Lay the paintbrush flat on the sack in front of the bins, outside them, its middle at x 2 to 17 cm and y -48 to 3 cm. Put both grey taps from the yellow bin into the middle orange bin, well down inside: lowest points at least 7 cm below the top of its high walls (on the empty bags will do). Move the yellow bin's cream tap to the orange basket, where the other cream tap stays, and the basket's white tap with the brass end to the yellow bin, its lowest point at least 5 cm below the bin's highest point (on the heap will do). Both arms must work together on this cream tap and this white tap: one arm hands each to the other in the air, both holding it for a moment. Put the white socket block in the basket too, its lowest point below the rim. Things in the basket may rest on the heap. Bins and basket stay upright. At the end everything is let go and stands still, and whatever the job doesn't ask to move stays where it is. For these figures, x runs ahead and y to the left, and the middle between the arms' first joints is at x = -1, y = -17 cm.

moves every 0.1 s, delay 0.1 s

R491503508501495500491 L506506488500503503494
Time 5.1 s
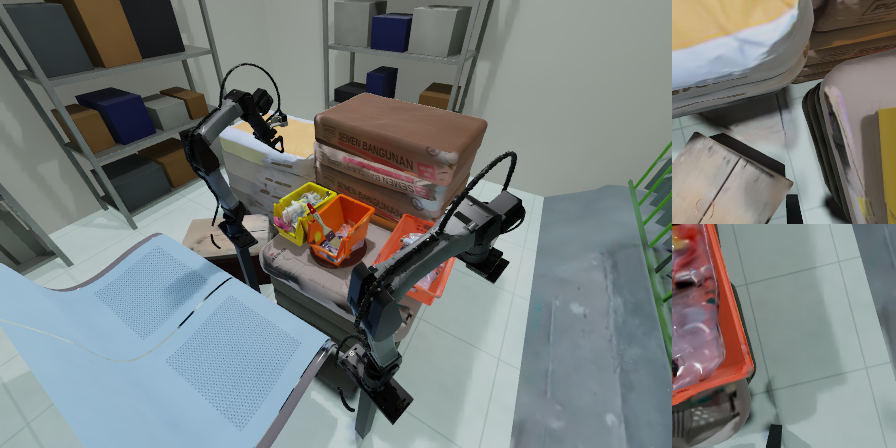C541 R586638372534588533568501427093 L438638535535589529567498425093

R481505515502490499491 L512512475499507506494
R472507522503486499495 L517517465499509508500
R476502518504488498500 L510511473500505506500
R477499518506487497500 L508509475501503506500
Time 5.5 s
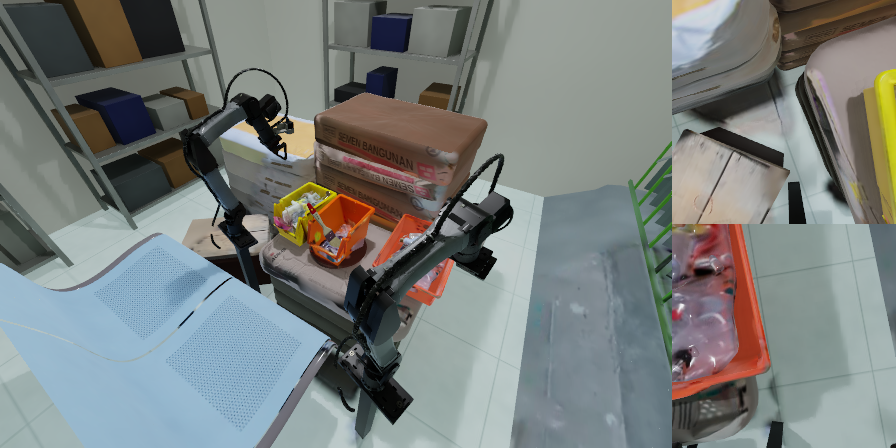C541 R581641376531588536574502433084 L443642527532592523558500418088

R477501520506486497500 L509510473501503507500
R471504525506484498500 L512514467501506508500
R477501521505487498500 L508512474501504506500
R477501520506487498491 L507513477501502507500
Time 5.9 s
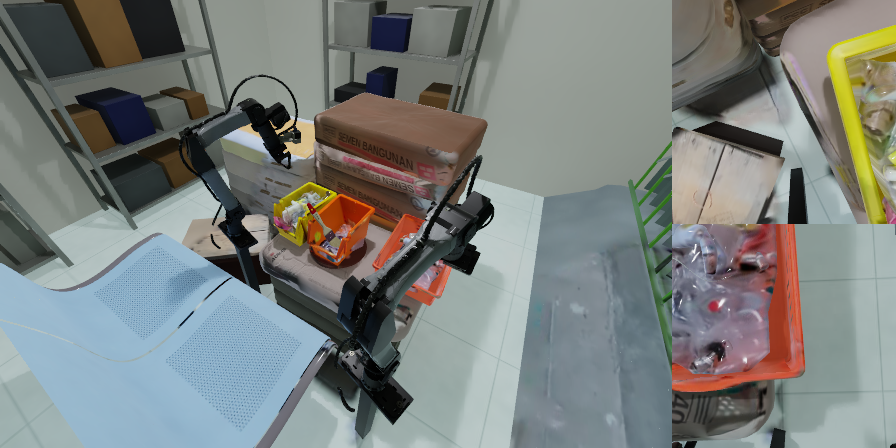C541 R573643382527586543583502444084 L449646516527594520549505413088

R476502521506486498492 L509513474501503508500
R470504524506484498500 L513516469500505509500
R477500520505487498500 L509515476500503508500
R478500520506487498500 L508517478500502509500
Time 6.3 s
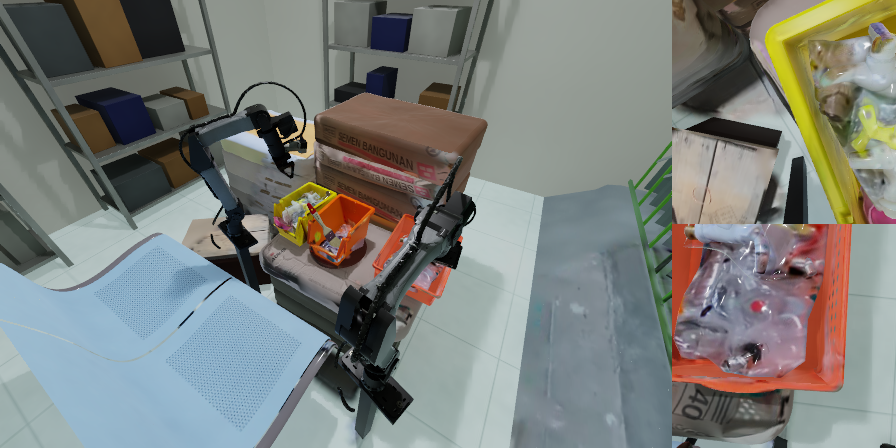C541 R566645388521584549590503456076 L453650506523596519541508409088

R477501521506487498500 L510517475500503509500
R470504524506484499500 L513519469500506511500
R477500520506487499500 L510515476500504509500
R477500520506487499491 L509514477501503508500
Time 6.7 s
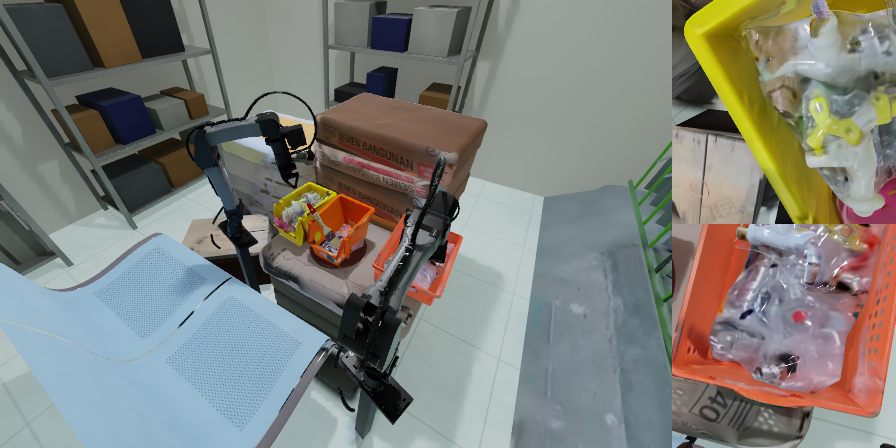C541 R558647394515583554595503469076 L458655497515598516532511406088

R476500521507487498491 L511512475501504507500
R470503524507484498495 L514514469501506509500
R477500519506487499500 L512510476501505507500
R475499522507486499500 L506504489501501504500
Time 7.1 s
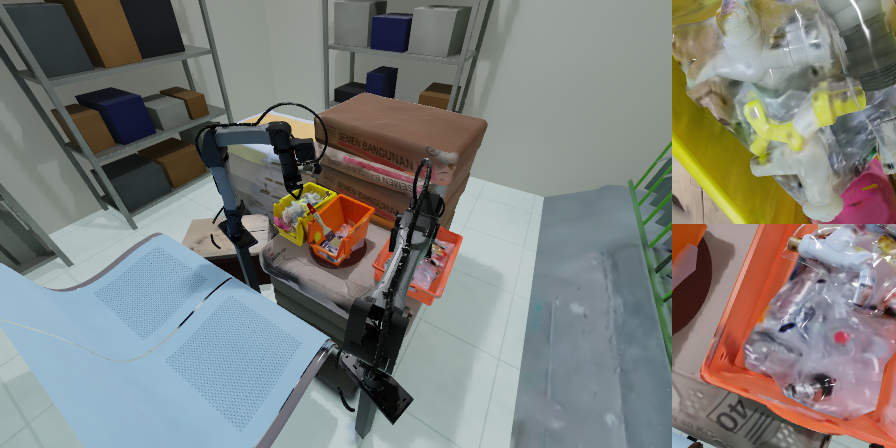C541 R551650400508581558598503482067 L462661487507599515523513403088

R471501525507484498500 L500497499
R468504526506483499500 L499495502
R467506528506482499491 L499495502
R468505530507481499491 L498496502
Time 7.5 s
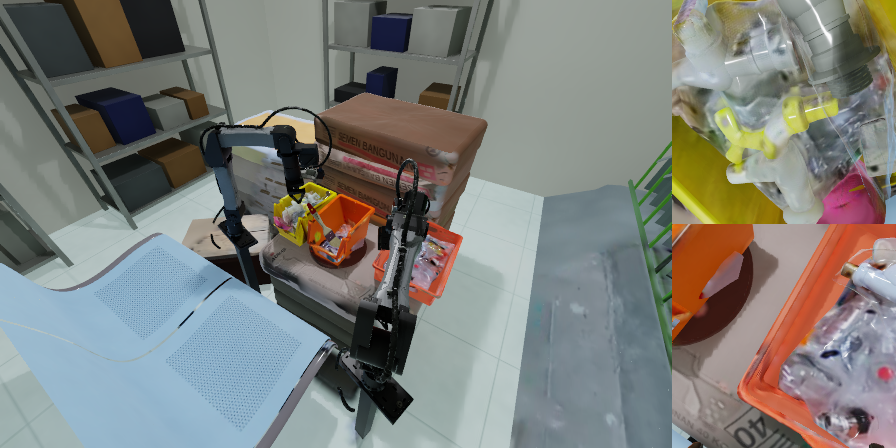C541 R541651408499578563600502500063 L463662485505599515521513403088

R469506528507482499495 L498496502
R467505529507481499500 L499496502
R466504530507481499500 L499496502
R467504529507482499500 L499496502
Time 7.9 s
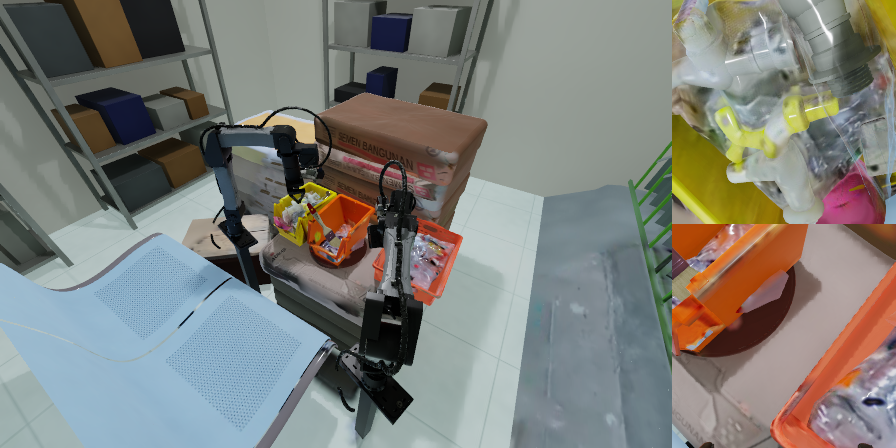C541 R533654415490576564599500516059 L463662485505599515521513403088

R466505529507481499491 L499497502
R465505529507480499491 L499497502
R466504527507481499500 L499497502
R465504528507480499500 L499498502
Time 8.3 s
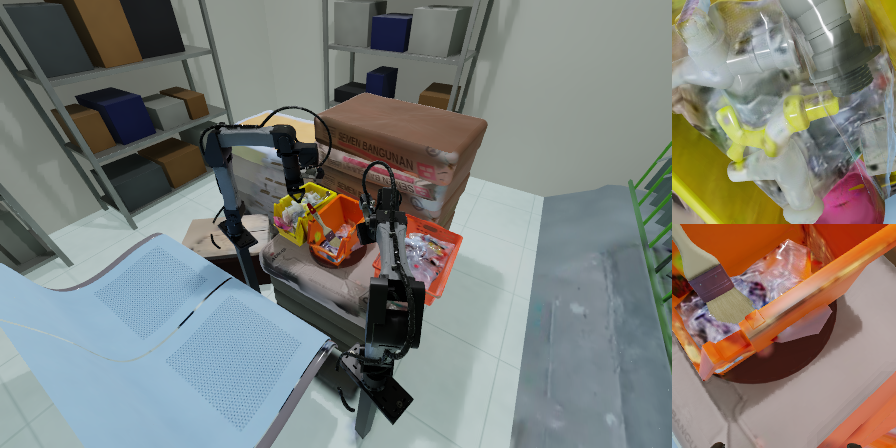C541 R523658423479574564594498533050 L463662485505599515522513403088

R463502529508480499500 L499498502
R465499528508481499500 L499498502
R464496530509480500492 L499498502
R465492530511480500492 L499498502
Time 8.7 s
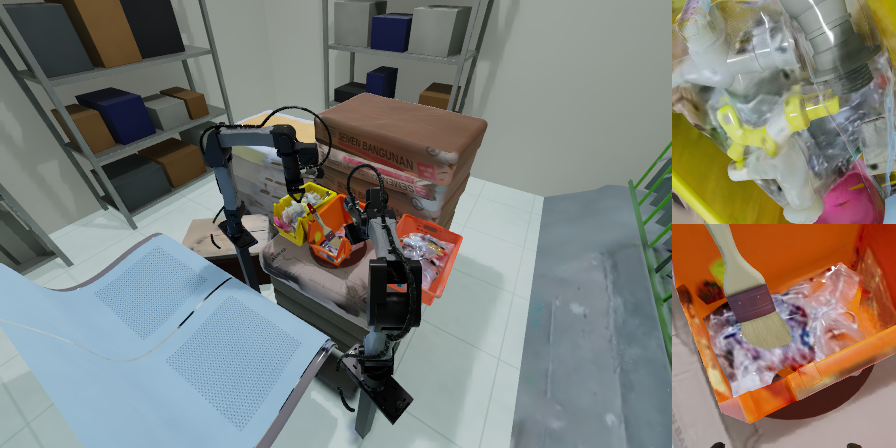C541 R513663430469573560587496550048 L463662485505599515522513403088

R466491529511481500495 L499498502
R474491521509485500500 L499498502
R477490518507487501500 L500499502
R479490516507488501500
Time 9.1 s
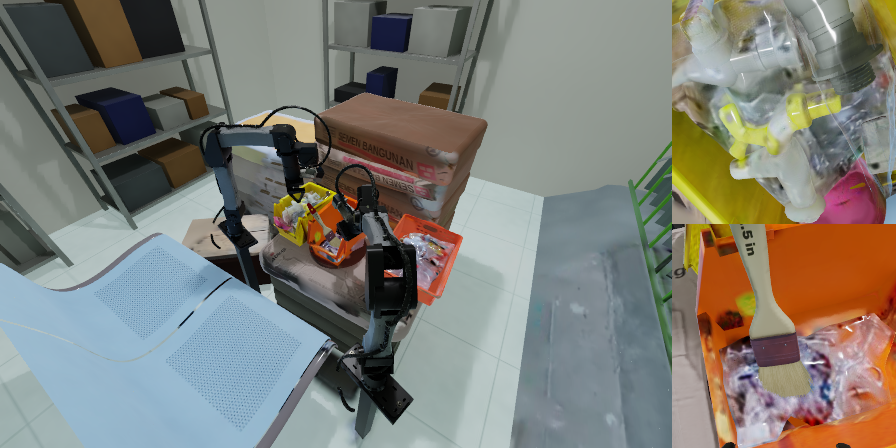C541 R505665437460570559578492562041 L463661485505599515522514403088

R479491516506489501500
R480493513505489501500
R482493511505491501500
R484492510505492501500
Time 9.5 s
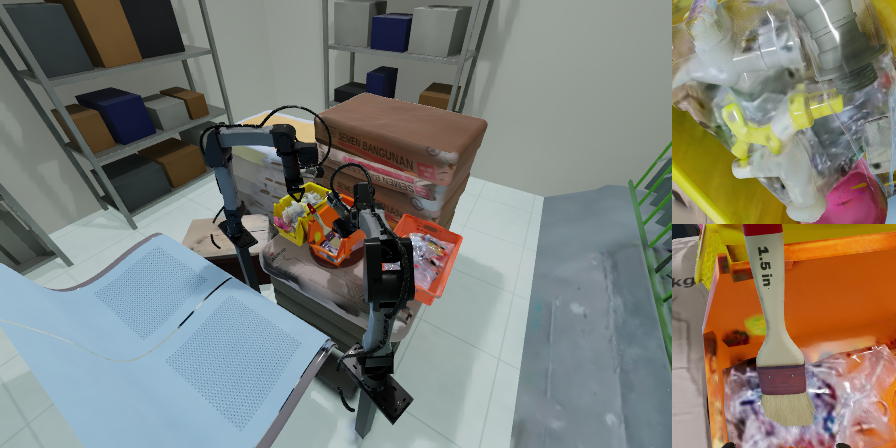C541 R501665441456569557573490568041 L463661485505599516522514404088

R485492509504492501500
R485492510504492502500
R486493510504492502500
R487494507503493502500
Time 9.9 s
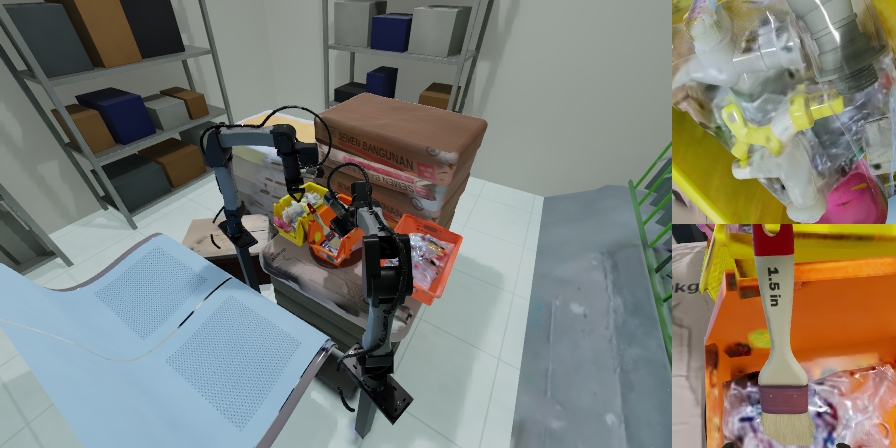C541 R499666443453568556569489571041 L463661485505599516522514404088

R489493505503495502500
R490491504503496502500
R492491503503496502500
R492491503503497502500
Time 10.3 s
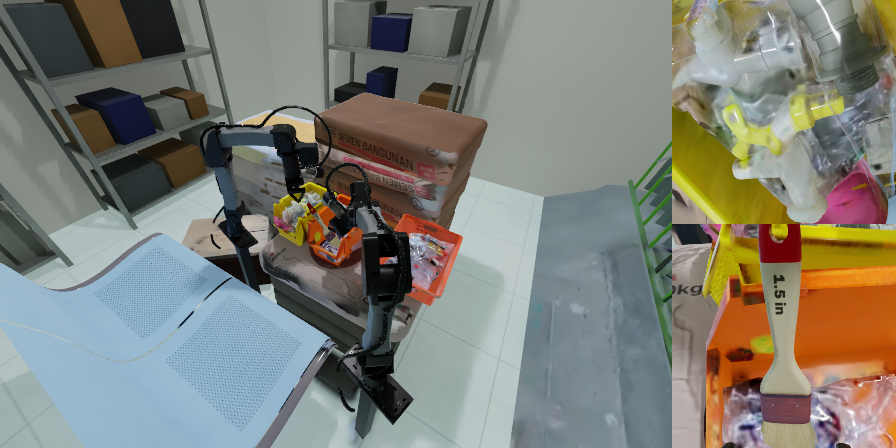C541 R498666444452568556568488573041 L463661485505599516522514404088

R492491503502497502500
R493492503502497502500
R493492503502497502500
R493492503502497502500
R493492503502497502500
R493492503502497502500
R493492503502497502500
R494494502502497501500
R495497501
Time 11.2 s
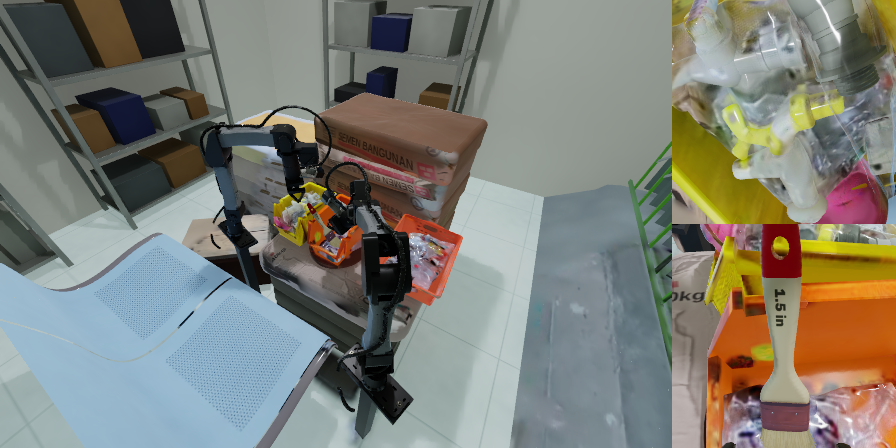C541 R497664445451566556567488573041 L463661485505599516522514404088

R498499500
hold
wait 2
R492509509501501500500 L501513501
R486517517 L503524501499499500500
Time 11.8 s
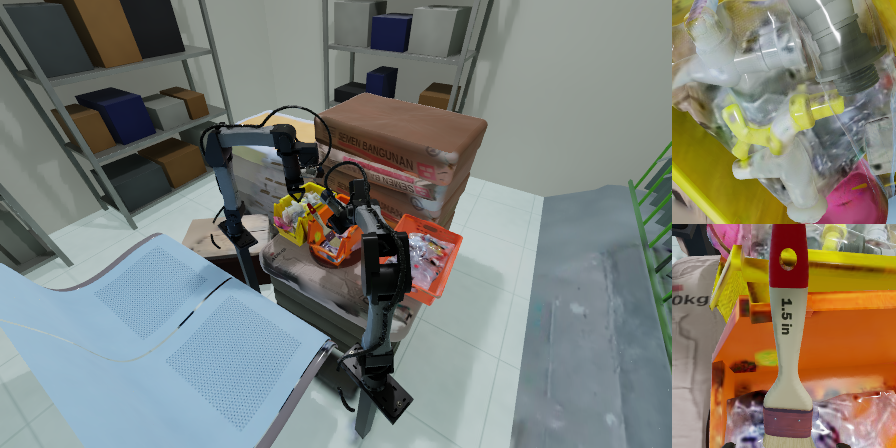C541 R496664445449566556566487574041 L463661485505599516522514404088

R487517516501502500500 L503525501
R491516516501504500500 L504525501
R495510516502505500500 L507523500
R495509516503505500500 L506525500
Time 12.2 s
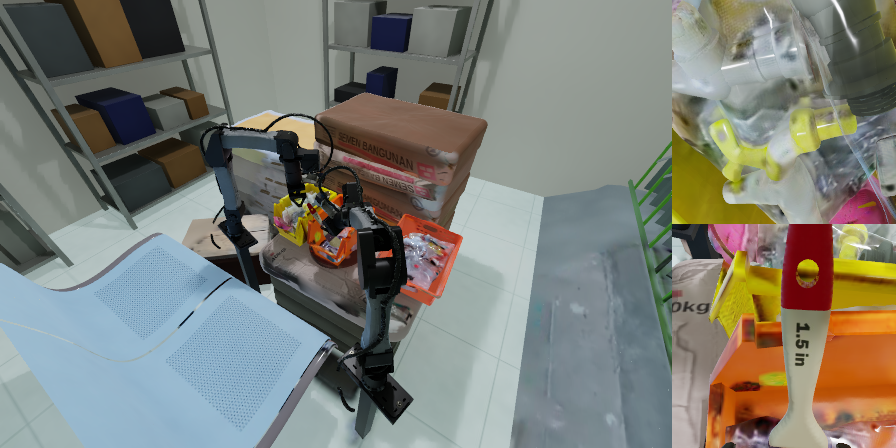C541 R490669449448565555564487576041 L463669486503599516523515404088

R497510512501505500500 L505517500
R498510511501505499500 L505510499
R499508511500505499500 L504505499
R499510510500504499500 L501504498
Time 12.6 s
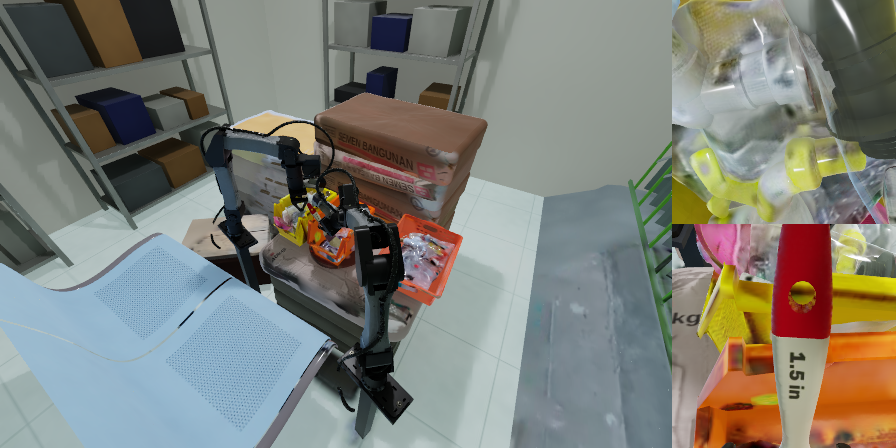C541 R488672452448564557565487575041 L465673487504599516524515404088

R501508508500504499500 L499504498
R501505508500504499500 L498504498
R500504508501504499500 L498504498
R499506509500504499500 L498504498
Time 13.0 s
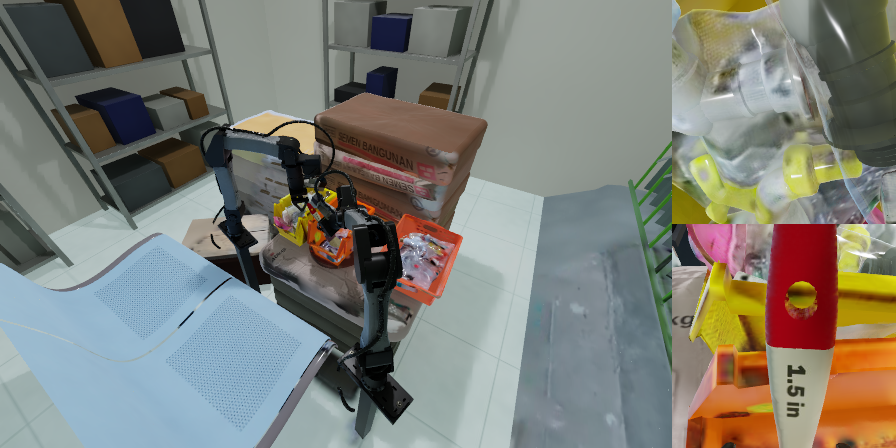C541 R487674454448564557565487575041 L465673487505599516524514404088

R499507509500504499500 L498502498
R501505508500504499500 L499500498
R502502506500504500500
R503500505501503500500 L499499498
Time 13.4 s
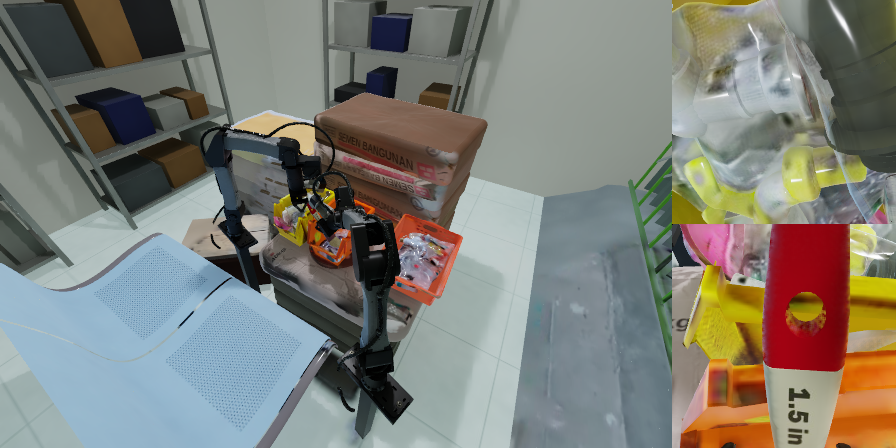C541 R485676455449565556565487575041 L465674487504599516524515404088

R503500504501503500500 L499499498
R503500504500503499500 L499499498
R503501503500503499460 L499498499
R504502503500503499460 L499498499
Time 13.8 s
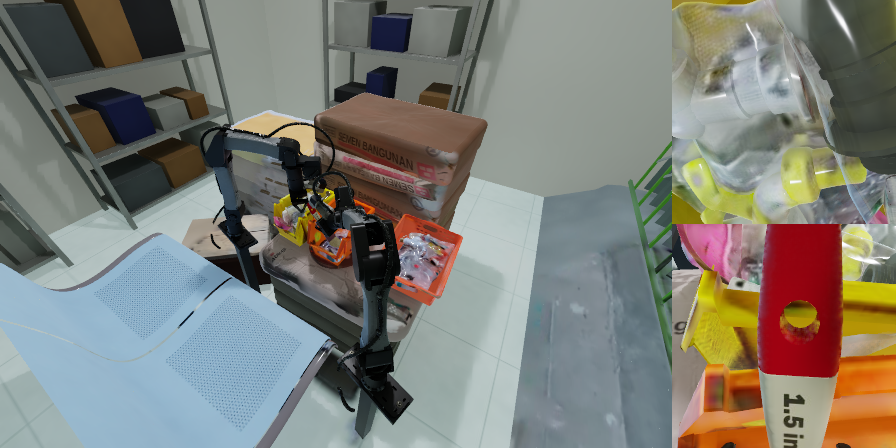C541 R485675455449564557566486574030 L465675487504599516524515404088

R504503502499503499481 L499498499
R504503502499503499481 L500498499
R504503502499503499481 L500498499
R504503502499503499490 L500498499
R504502502499503499490 L500498499
R503502501499503499490 L500498499
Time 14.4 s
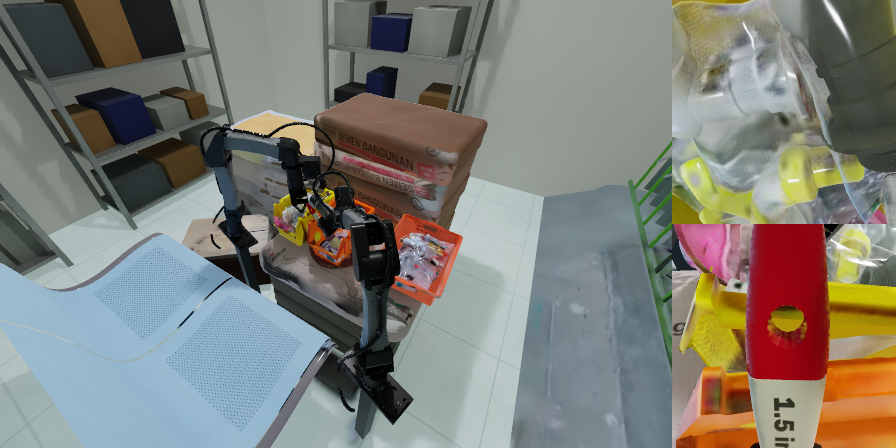C541 R485675456449564557566486574019 L465675486504599515523514404088

R503502501
R503502501
R503502501
R502502501
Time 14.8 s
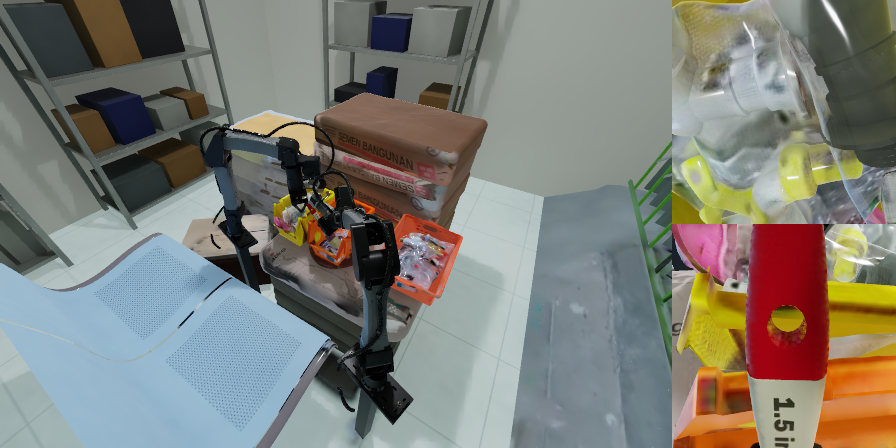C541 R486675456449564558566486573019 L465674486505599515523514404088

R502502500
R502502500
R502502500
R502502500
R502502500
R501502500
R501502500
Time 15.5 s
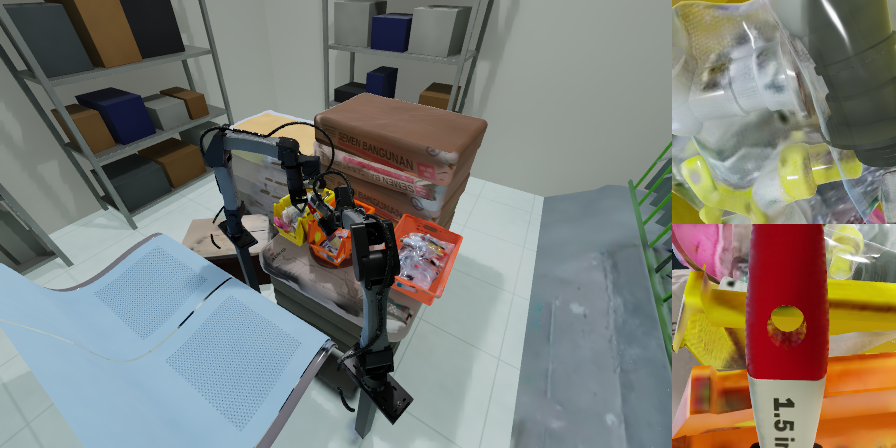C541 R486675456450564558567486573019 L465674486505599515523514404088

hold
hold
R500487498 L500506501
R499475498498500500490 L501512502
R499474498 L500513502
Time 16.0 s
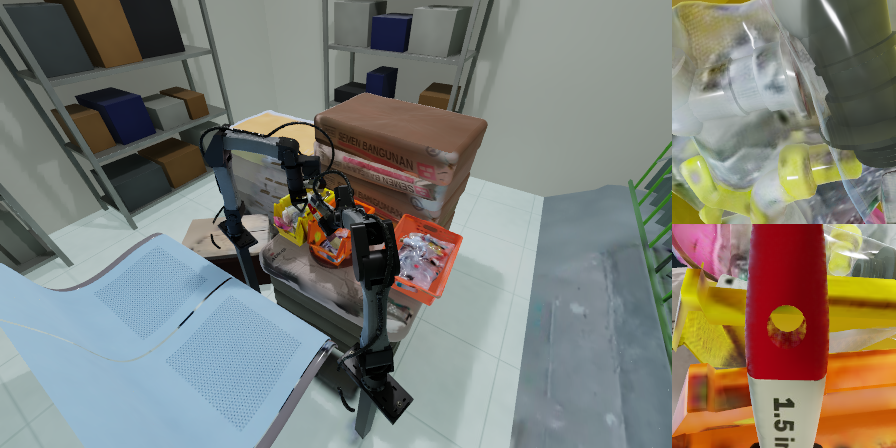C541 R486675456451565558567486573019 L465675486505599515523514404088

R498473495497500499490 L501513502
R497479489494500498490 L502510502
R497480487492500498490 L502509502
R498481488493500498490 L501509502
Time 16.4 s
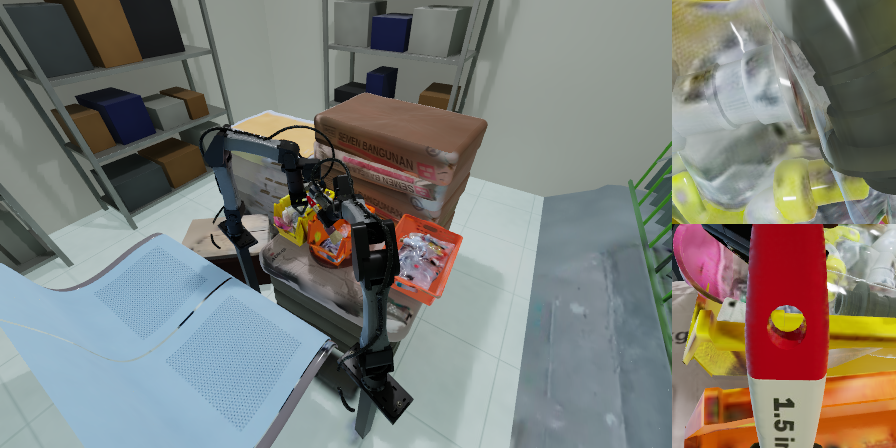C541 R485666457452567557567487573019 L465677486505599515523514404088

R499487488493500498490 L500508502
R500493489493500498490 L500508502
R500496490493500498490 L500507502
R499497492494500498490 L500507502
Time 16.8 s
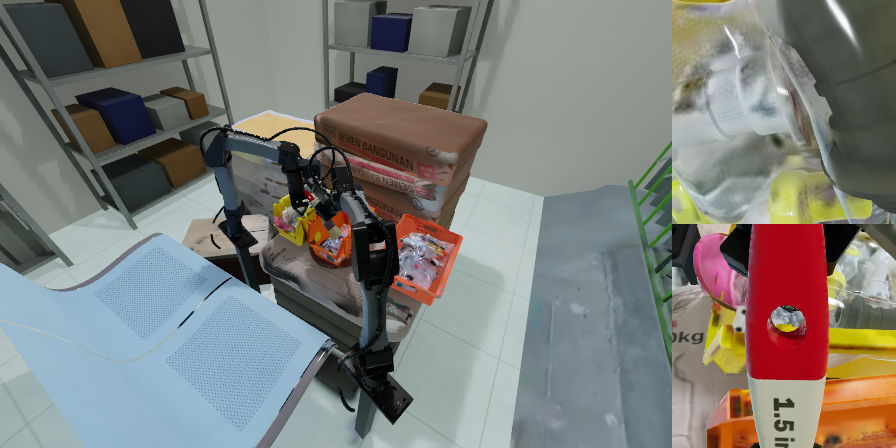C541 R485660455453570554567489573019 L465679487505599515523514404088

R499497492494500499490 L500507502
R499495492495500499490 L500507502
R499497494496500499490 L500506502
R500499495497500499490 L500506502
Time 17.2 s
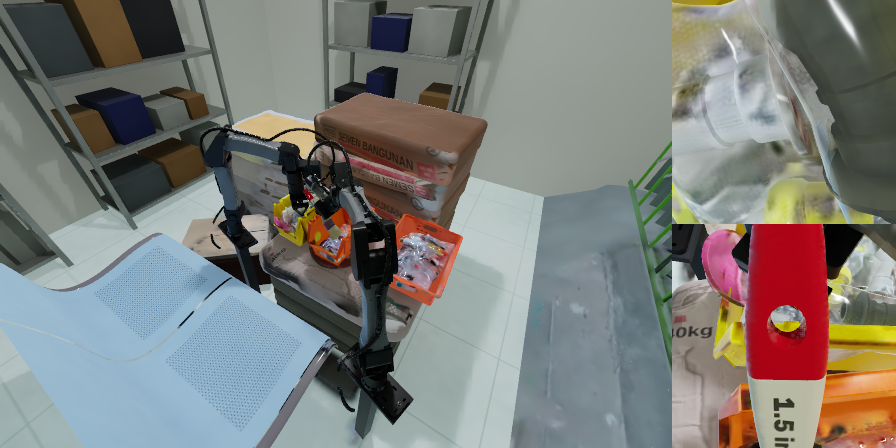C541 R485658453453572551567491573019 L465679487505599515523514404088

R500502496 L499505502
R500503497 L499505502500499501460
R499501498 L499505501500499501460
L499505501500499501460
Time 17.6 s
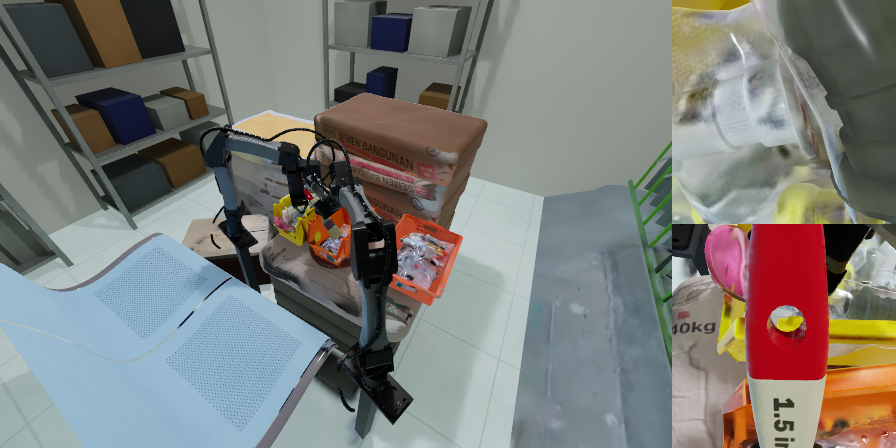C541 R485658453454574550567492573019 L466678488508598518523515404053

L497510498497498504460
L497511498497498504460
L497513497497498505460
L497514497497498505460
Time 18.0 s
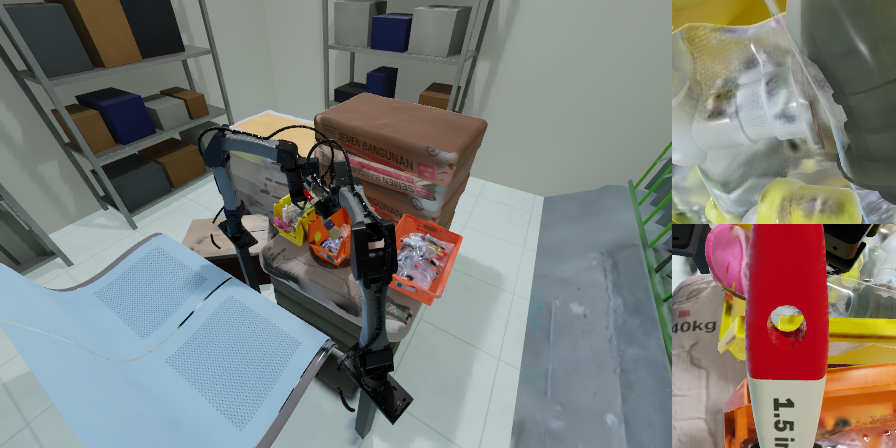C541 R485658453454574549567493574019 L466677488509598518523515404047

L496514498498498505460
L496514498498498505460
L496514498498498505490
L497514498498498505490
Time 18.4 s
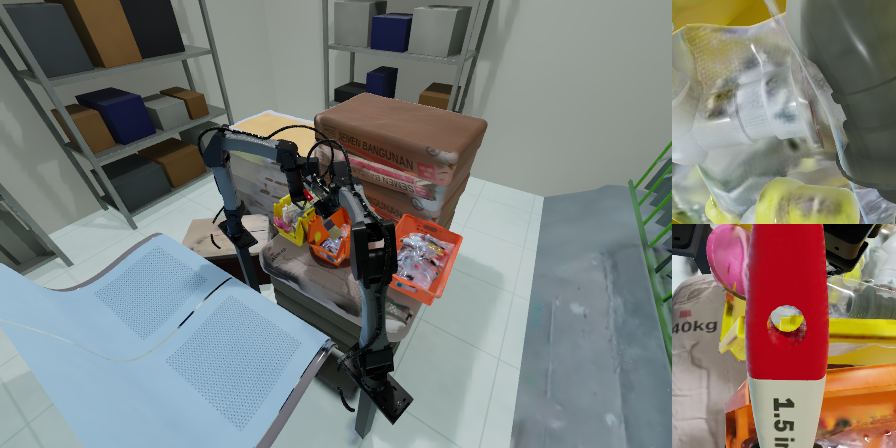C541 R484658452454574549567493574019 L466677488509598518523515404046

L496514498497498505490
L496514498498498505490
L496514498498498505490
L496515498498498505490
L496515498498498505490
L496515498498498505490
L496515498498498505490
L496515498498498505490
L496515498497498505490
L496515498498498505490
L496515498498498505490
L498507499499499503517
L500499500500500500517
L500498500500500500531
L500497501500500500517
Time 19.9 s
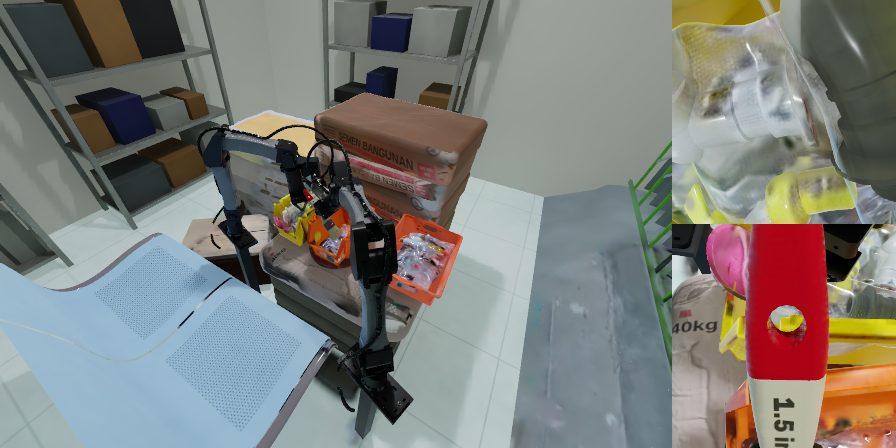C541 R484658452454574549567493574019 L466677488509598517523514404065

L499491501500499501518
L498485500500499501510
L497472498499499503505
L493465496498498506500
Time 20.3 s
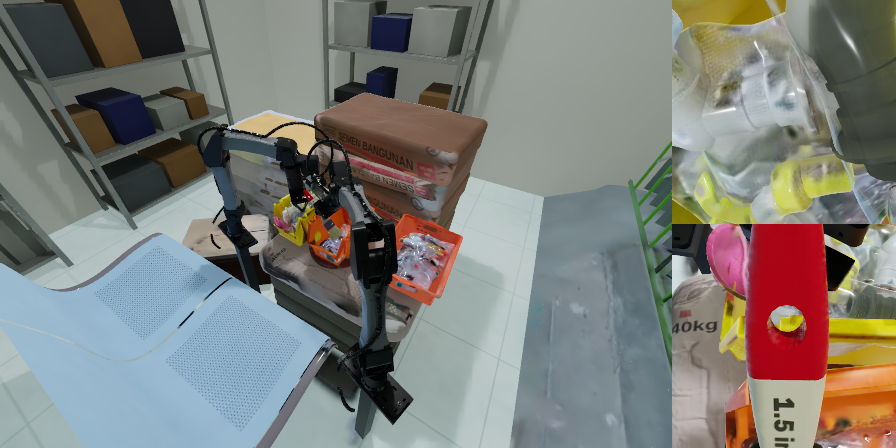C541 R484658452454574549567493574019 L466673488509598517523514404086

L493475496498498506500
L491493498499498508500
L490508499499498509500
L494510499499498507500
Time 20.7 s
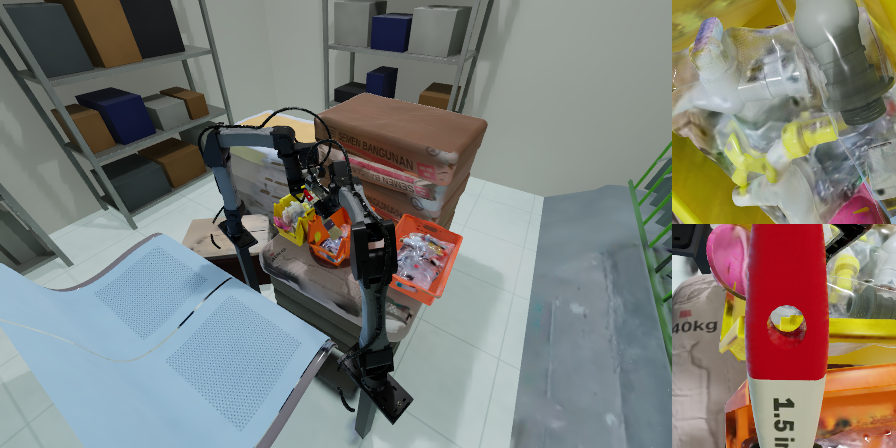C541 R484658452454574549567493574019 L465664487509598515523513404086

L498508499500498505500
L499507500500498504500
L500507500500498504500
L501507501500499503500
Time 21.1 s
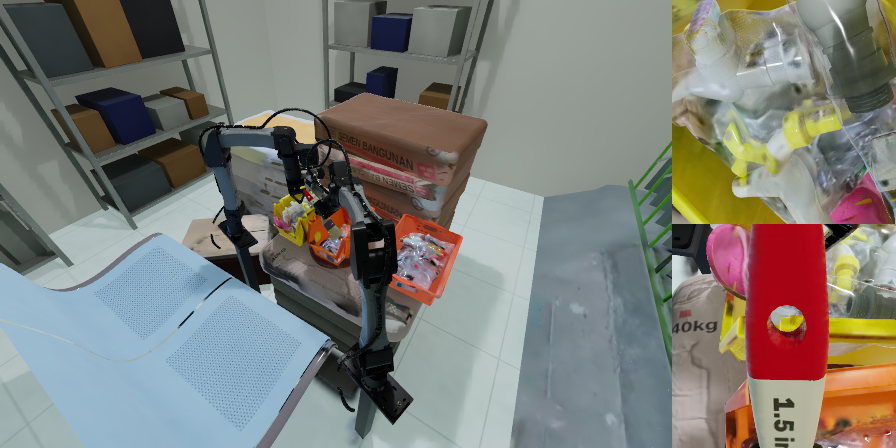C541 R484658452454574549567493574019 L464664487507599515523513404086

L501507500500499503500
L501507500500499503500
L501507500500499503500
L501507500500499503500
L501507500500499503500
L501506500
L501504500
hold
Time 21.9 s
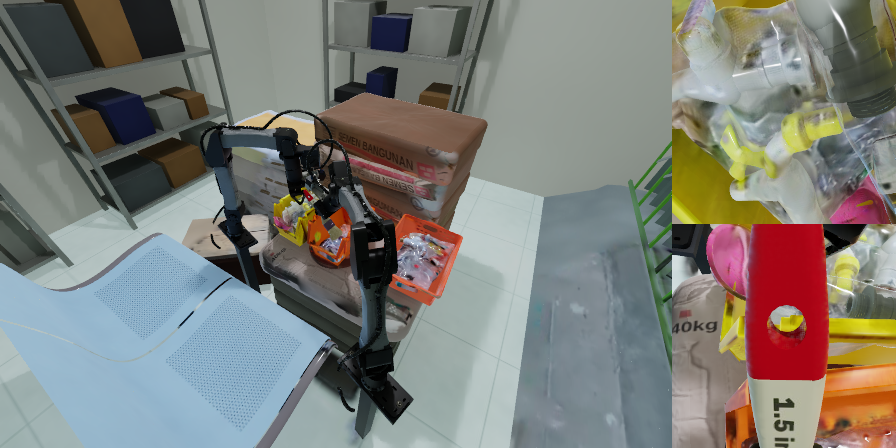C541 R484658452454574549567493574019 L464665487505599515523514404086

hold
hold
L500508501500498500500
L499513502500497500500
L499517503500497500500
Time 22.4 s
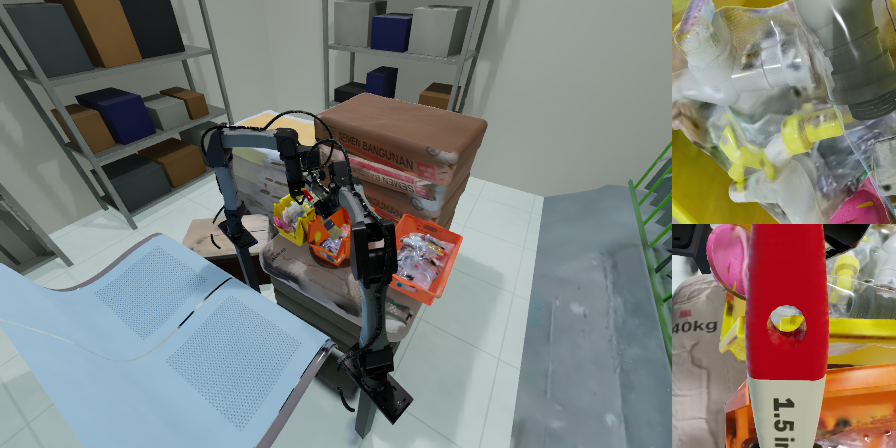C541 R484658452454574549567493574019 L464666487504599515524514404087

L501512502
L503508503500497498500
L503507503500497497500
L501509504500497498500
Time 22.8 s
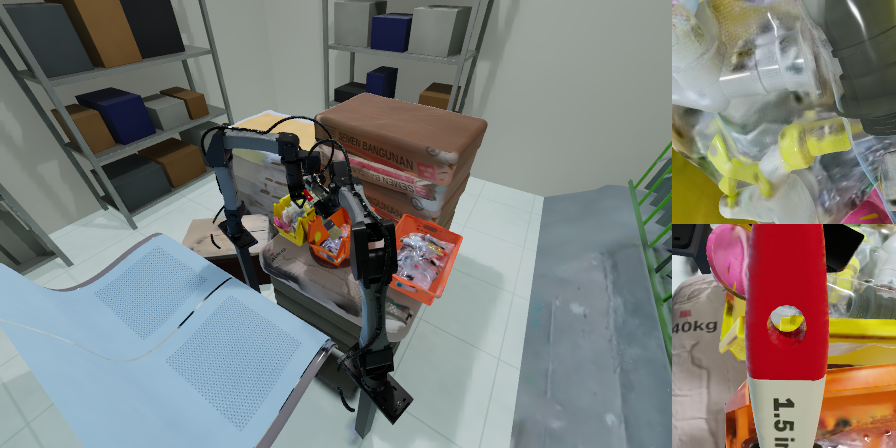C541 R484658452454574549567493574019 L464670487502599515526514404087

L500510503500497498500
L501509503500497498500
L501507503500498498500
L502503503500498497500
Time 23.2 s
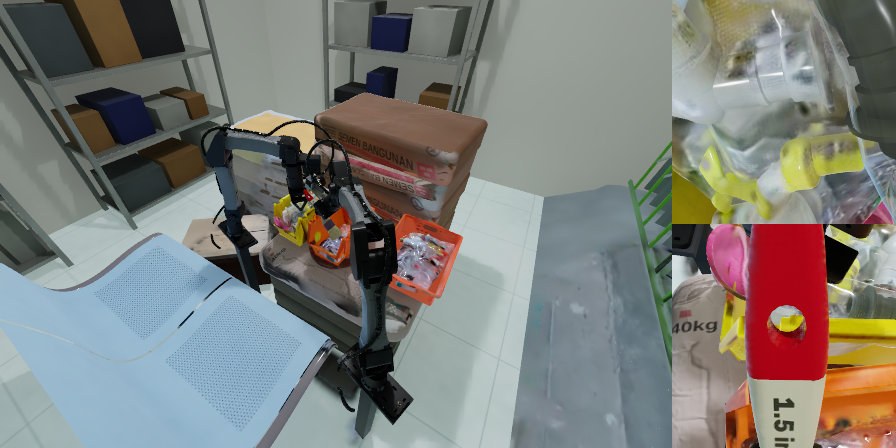C541 R484658452454574549567493574019 L463674488501599515528514405087

L501501502
hold
hold
hold
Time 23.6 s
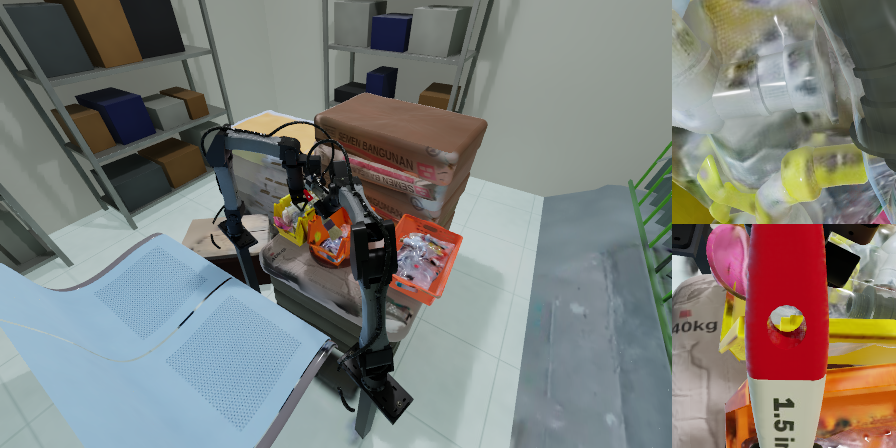C541 R484658452454574549567493574019 L464675488502599515529514405087

hold
L500498502
L500497501
L500498501
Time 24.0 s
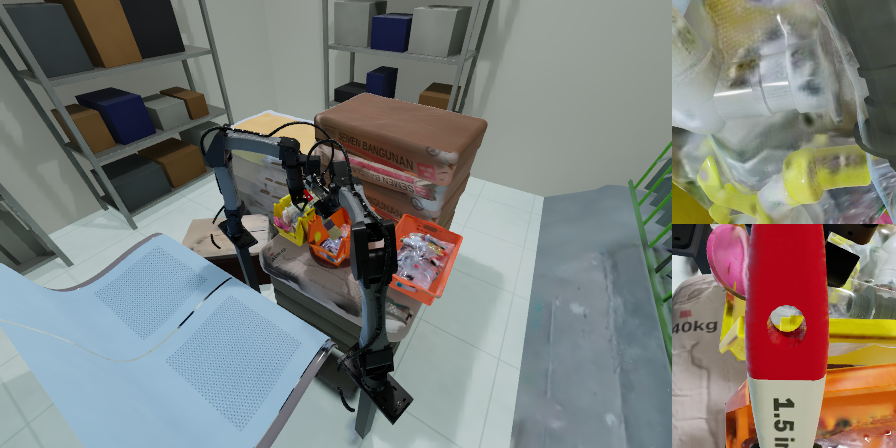C541 R484658452454574549567493574019 L464675488503599515529514405087

hold
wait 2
L500504501
L500509502
L500511503
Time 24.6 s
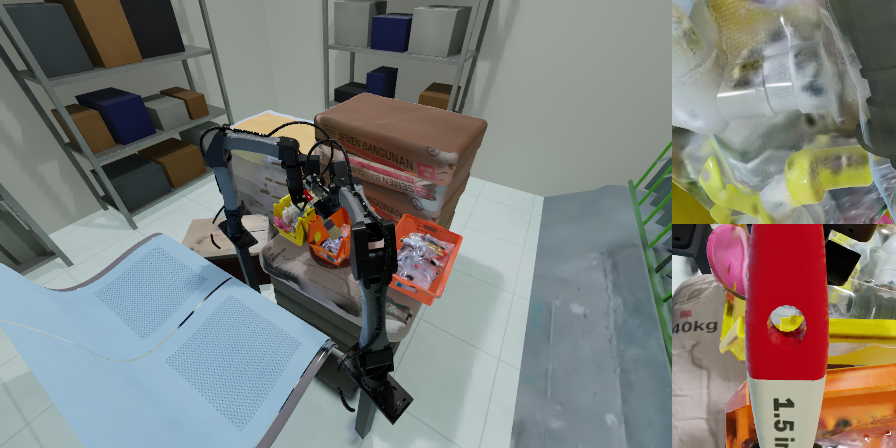C541 R484658452454574549567493574019 L464675488503599515530514405087

L502508502
L504506502
L504506501
L502508502
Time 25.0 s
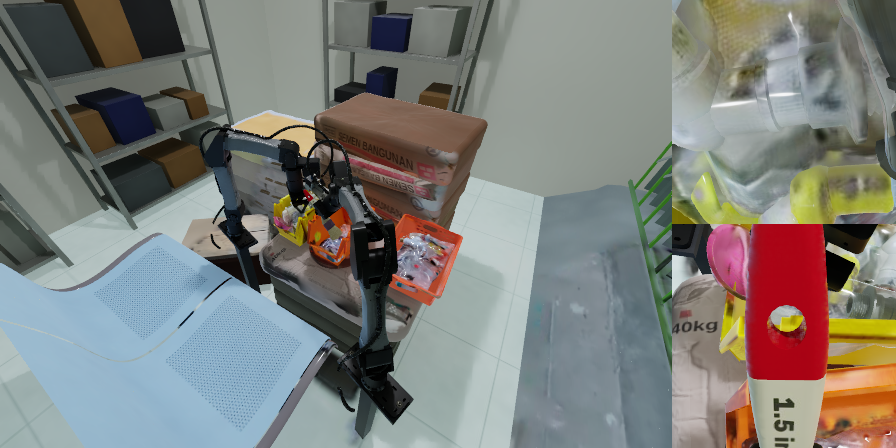C541 R484658452454574549567493574019 L464678489503599515531514406087

L502509502
L502507502
L502504501
L502502500
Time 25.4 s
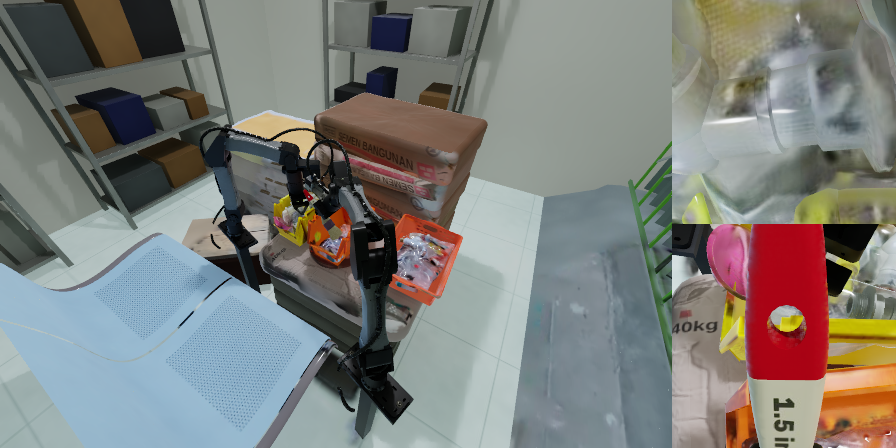C541 R484658452454574549567493574019 L463681490503599515531514406087

L502501500500502500460
L501500500500502500460
L501500500500502501460
L501500500500502501460
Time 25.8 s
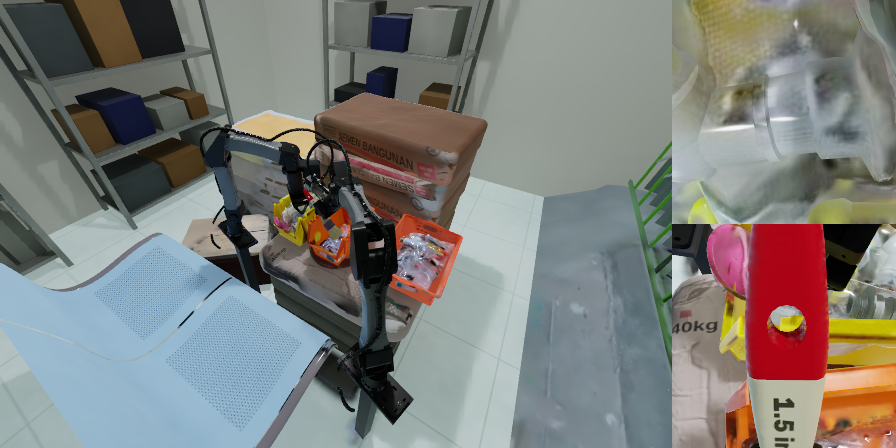C541 R484658452454574549567493574019 L464681490504599515531513406075

L501500500500502501460
hold
hold
hold
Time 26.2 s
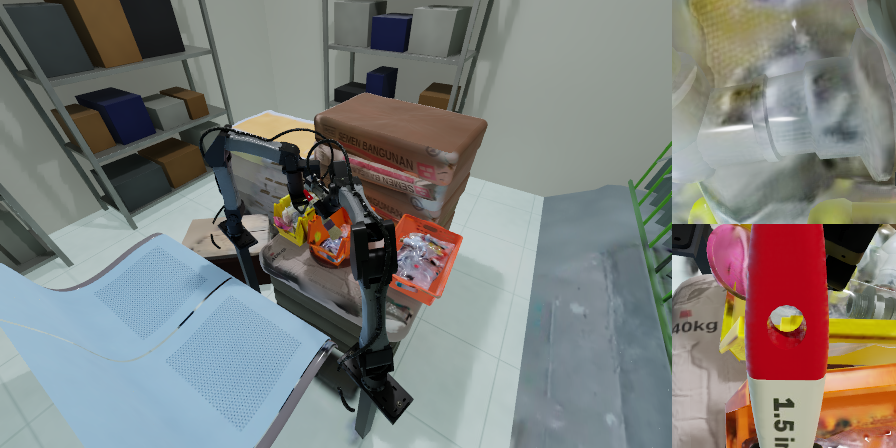C541 R484658452454574549567493574019 L464681490504599515530513406075

hold
R497499494497498493490 L501492499
R493499488494497486490 L502483499
R491501482492497480490 L502473499500500499490
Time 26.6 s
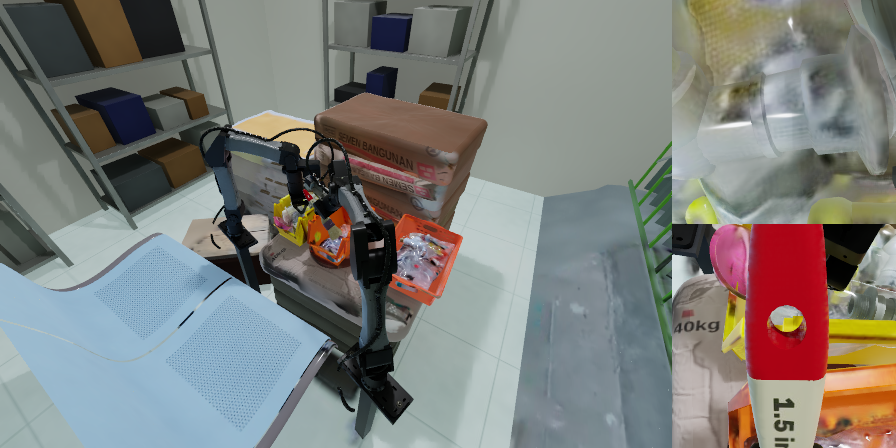C541 R483656452455575549566492574019 L464680490504599515529513405075

R493513477488497475490 L501468499
R500526472485498472490 L498464499500500499490
R505531470484499471490 L497460498501500498490
R511530474486500476490 L495471498
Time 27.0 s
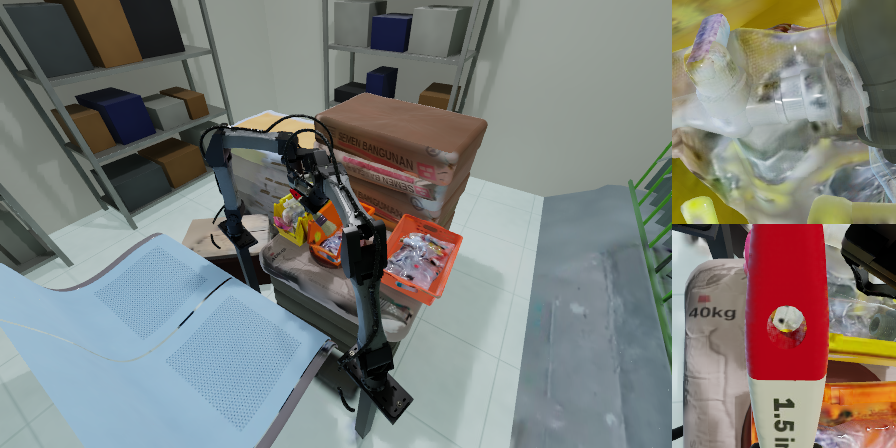C541 R476652447465583543560484578019 L466668490508599515530512405075

R512528473487500476490 L495469498501500500490
R511527471488500475490 L495466499501499499490
R509523476490500478490 L497471500
R506527473490499478490 L496485500
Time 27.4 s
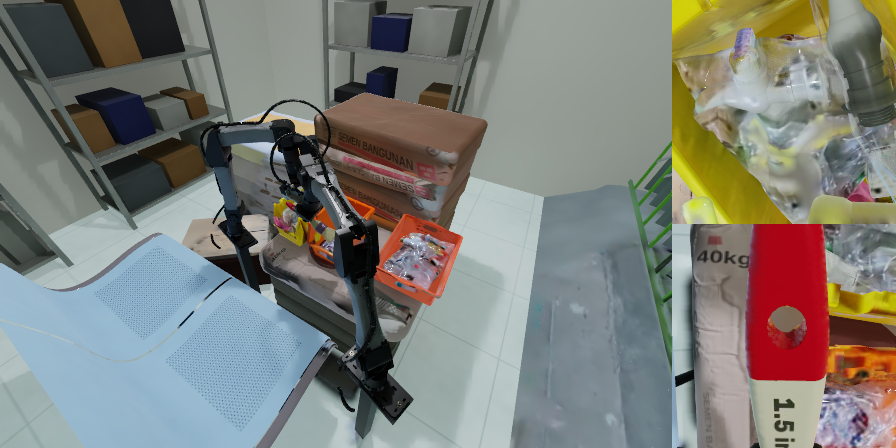C541 R474657439481592534555481582019 L467657490513598515531511405075

R508530473490500477490 L494499500501499503490
R509538475491501477490 L496503500501499503490
R509548477490501479490 L499503500
R513557484492502483490 L500502500
